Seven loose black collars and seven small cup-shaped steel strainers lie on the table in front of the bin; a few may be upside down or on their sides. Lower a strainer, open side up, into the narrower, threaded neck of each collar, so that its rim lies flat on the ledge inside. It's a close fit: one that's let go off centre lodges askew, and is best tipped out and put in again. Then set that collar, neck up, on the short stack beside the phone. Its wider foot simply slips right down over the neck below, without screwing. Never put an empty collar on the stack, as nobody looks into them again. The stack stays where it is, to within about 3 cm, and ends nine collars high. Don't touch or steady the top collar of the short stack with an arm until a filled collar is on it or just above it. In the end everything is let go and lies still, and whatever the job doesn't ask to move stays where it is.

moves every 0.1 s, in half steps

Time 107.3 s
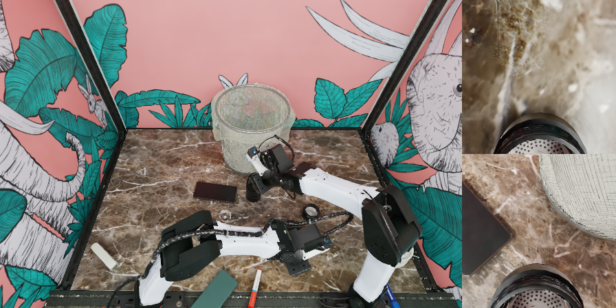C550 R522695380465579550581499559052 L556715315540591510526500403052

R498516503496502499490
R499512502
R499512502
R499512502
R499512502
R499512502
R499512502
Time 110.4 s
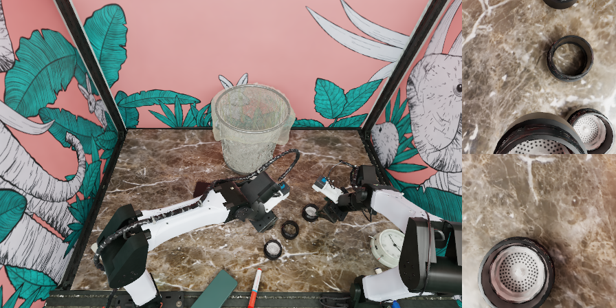C550 R580708360458585533564501577068 L529687340543586527555499416052

R481508486511470506500 L441446630508462493490
R480498490508480506500 L459434639512462491490
R486484499511488506500 L475456631510468493490
R488482503511492506500 L478490618507474498490
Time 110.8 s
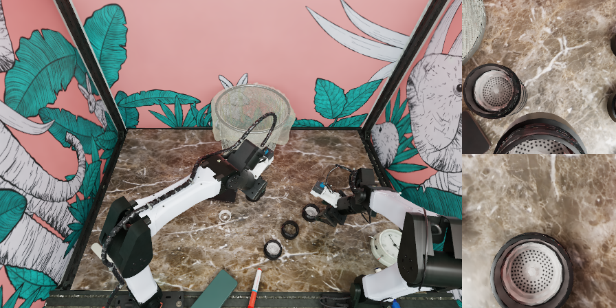C550 R579712357455584529555501583068 L521677365541582541572499431052

R489482502509494504500 L481518580502484501490
R489482502509494504500 L490524554502490501490
R490484500508496503500 L497510530
R493486500506496502500 L504496518505500496490
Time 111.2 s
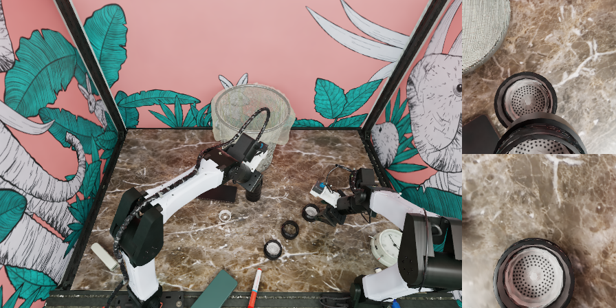C550 R578711357453583530554500584068 L518681372536584541576499435052

R494488501 L505488516508500496490
R497494500 L504486515508500496490
L505488514508500496490
L505488514506500495490
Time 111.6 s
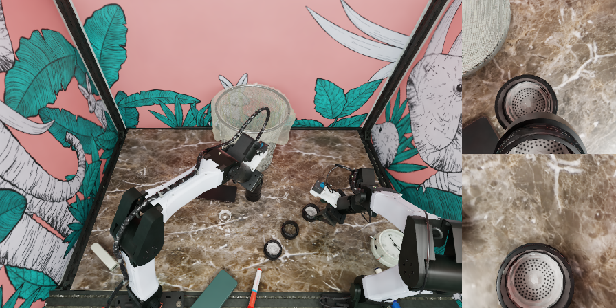C550 R578709358452582531553499585068 L519681372537583542576499435052

L503490512505500496490
L501492508
L502494504
hold
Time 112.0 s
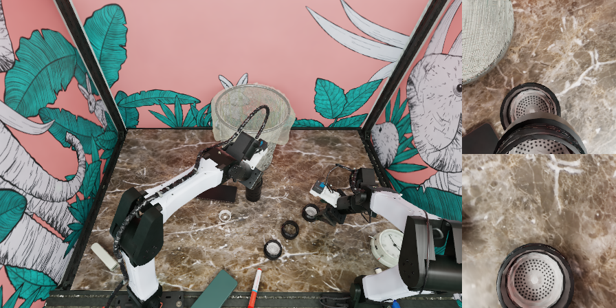C550 R578709358452582531553499585068 L519680374538582543576499435052

hold
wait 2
R498506503 L502506507
R492514504 L505510514501500498490
R488522509 L507516520
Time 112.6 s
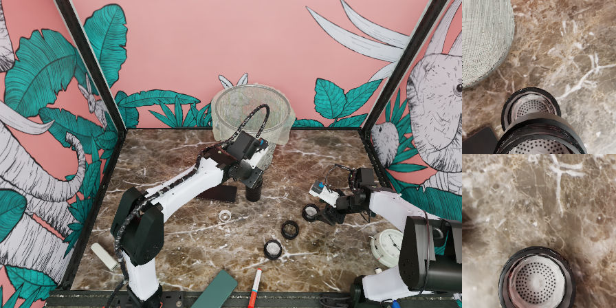C550 R577709358452582531552498586068 L520680375538581544576500435052

R487530510 L507520525501500498490
R489538512 L508522526
R489542512497506500500 L508518526504500498490
R492538514498506499500 L509516519
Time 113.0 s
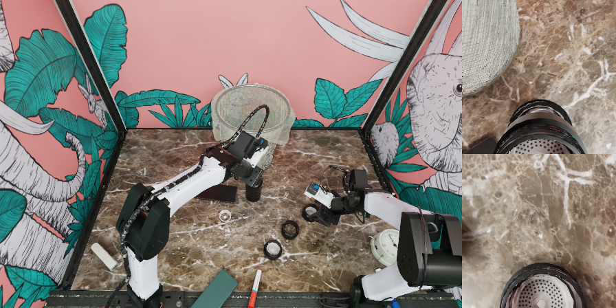C550 R573713358450582530551499586068 L520683379538581545576500435052

R494534515498506499500 L506516512500500500490
R498526513500506497500 L504520505
R503522510500506497500 L500524503
R506518505498506496500 L499518502
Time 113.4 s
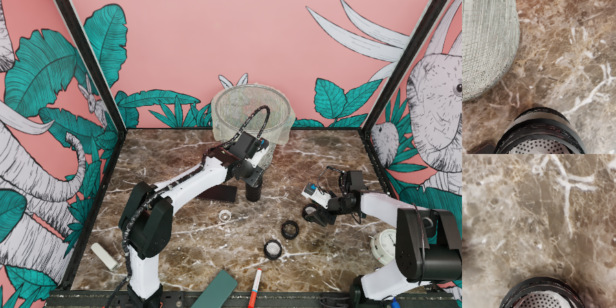C550 R572715360450581531551499586068 L521685380538581545576500435052

R509516504498504496500 L498512499
R508516503497504498500 L498512499
R508516503497504498500 L497512498
R506514502497504498460 L497514498
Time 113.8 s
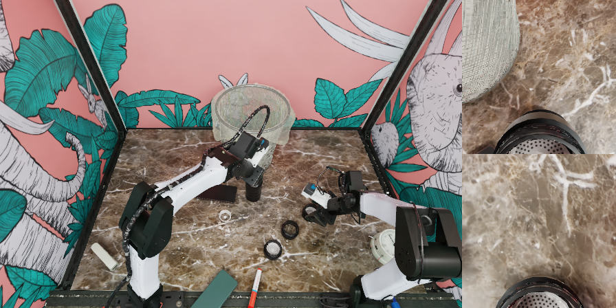C550 R572716360451581531552499586068 L521684380538580546576500435052

R506508502498504496460 L497514498
R504504501498502499460 L497514498
R502504497498502499460 L495514496
R502504497498500499460 L495514496
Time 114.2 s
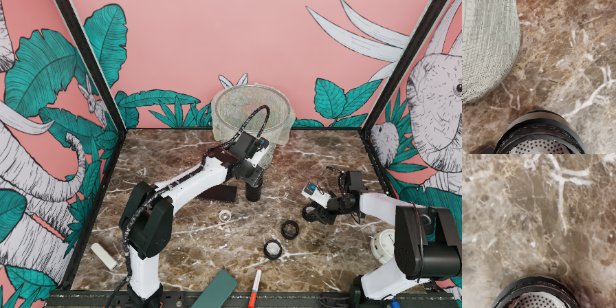C550 R573716361452582531553499585051 L521685380538580546576500435052

R502504497 L496512495
R502504497 L500508497
R502504497
R501504496
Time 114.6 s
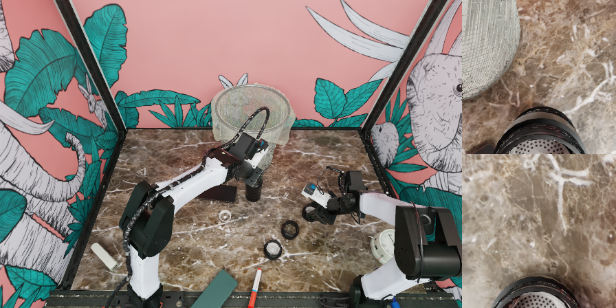C550 R573716361452582532553498585051 L521686380538581545576500435052

R501504496
R501504496
R502504497
R501504496
R501504496
R501504496
R502504497
R501504496
R501504496
R501504496 L503502502
R501504496 L509504504
R501504496 L509506504
R501504496 L510506507
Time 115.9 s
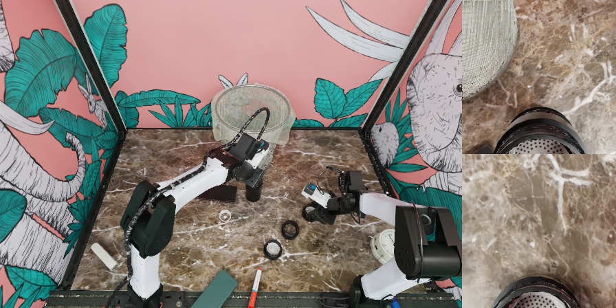C550 R573716361452582532553498585051 L522687380538581544576500435052

R501504496 L506508509
R501504496 L504512508
R501504496 L504516505498500503490
R500504497 L502512504
